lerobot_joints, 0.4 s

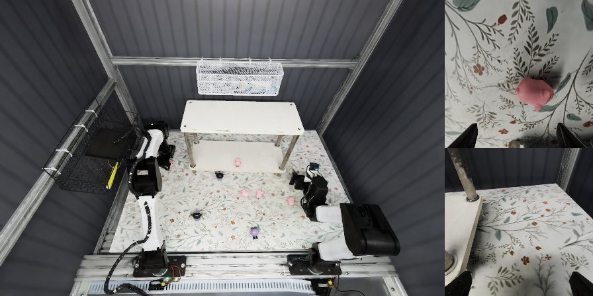R joints -2 85 16 50 6 2, 371 -340 96, 94 -15 -31, -16 -99 0, 94. L joints 4 134 122 -77 3 -80, 459 334 65, 1 -4 -100, 100 -9 1, 75. Camera -118 70 885, 64 -1 -77, -1 -100 1
{"right_j1.pos": -2.5, "right_j2.pos": 85.0, "right_j3.pos": 16.4, "right_j4.pos": 50.3, "right_j5.pos": 6.4, "right_j6.pos": 1.6, "right_grip.pos": 100, "left_j1.pos": 3.7, "left_j2.pos": 134.5, "left_j3.pos": 122.3, "left_j4.pos": -77.1, "left_j5.pos": 2.8, "left_j6.pos": -80.0, "left_grip.pos": 80}

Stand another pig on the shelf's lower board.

{"right_j1.pos": -2.5, "right_j2.pos": 85.0, "right_j3.pos": 16.4, "right_j4.pos": 50.3, "right_j5.pos": 6.4, "right_j6.pos": 1.6, "right_grip.pos": 100, "left_j1.pos": 4.0, "left_j2.pos": 139.3, "left_j3.pos": 129.5, "left_j4.pos": -79.5, "left_j5.pos": 1.3, "left_j6.pos": -84.9, "left_grip.pos": 81}
